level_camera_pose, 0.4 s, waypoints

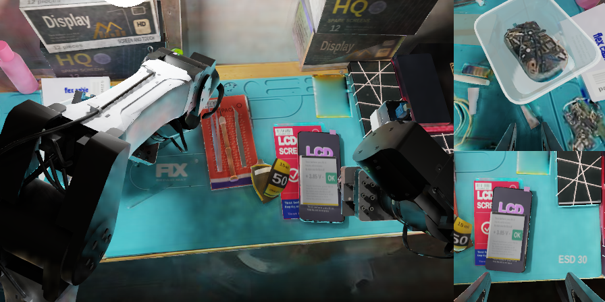R 236 531 150, -1 91 41, 100 -1 4, 77. L -164 628 248, -68 74 5, 12 4 99, 27. Camera 653, 5 94 35, 100 -5 0
R559633287499591541600499504077 L459657312432574505512504599027

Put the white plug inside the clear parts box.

R559633287499591541600499504078 L456660314434575508514502599027
